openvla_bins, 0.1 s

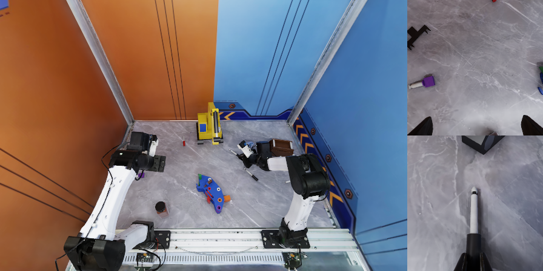R 224 129 1008, -50 -1 87, 73 -55 41, 13. L -222 125 756, 7 21 98, 99 10 -9, 86. Camera 874, 0 -65 -76

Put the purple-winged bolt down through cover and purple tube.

122 131 113 133 130 103 0 128 128 128 128 128 128 231
